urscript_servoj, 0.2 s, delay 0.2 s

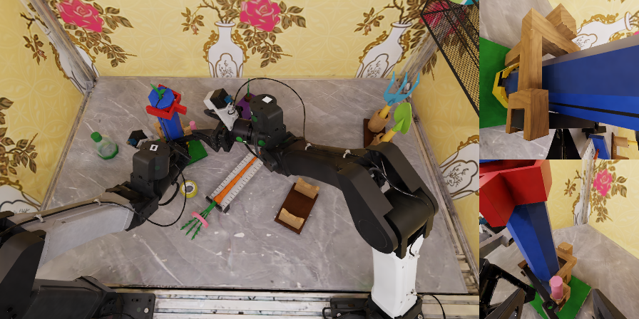R joints 35 121 75 34 -34 -5, 421 104 179, 34 92 -17, 94 -35 -3, 65. L joints -25 88 33 27 -12 -66, 386 164 115, 87 -17 -47, 29 -58 76, 0. Camera 10 -9 726, 49 3 -87, 2 -100 -2
servoj([0.6022, 2.1137, 1.3117, 0.5957, -0.5971, -0.0822]) # right
rq_move(70) # right
servoj([-0.4437, 1.5367, 0.5756, 0.4648, -0.2053, -1.1471]) # left
rq_move(255) # left

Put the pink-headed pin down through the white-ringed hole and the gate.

servoj([0.6142, 2.1626, 1.3576, 0.5953, -0.5947, -0.0742]) # right
rq_move(154) # right
servoj([-0.4438, 1.5351, 0.5764, 0.4840, -0.2047, -1.1487]) # left
